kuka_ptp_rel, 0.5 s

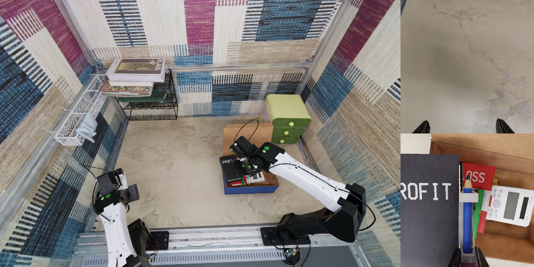R joints 42 80 73 -67 11 31, 241 -137 179, 32 3 -95, 17 -99 2, 15. L joints 31 45 34 -52 6 12, 178 388 104, 43 14 -89, 30 -95 0, 61. Camera -109 46 883, 63 0 -78, -3 -100 -3

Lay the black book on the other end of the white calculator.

R: PTP_REL {A1 -24.10, A2 -9.83, A3 -8.76, A4 3.61, A5 -6.43, A6 -17.12}
R: GRIP(0.0)
L: GRIP(60.3)
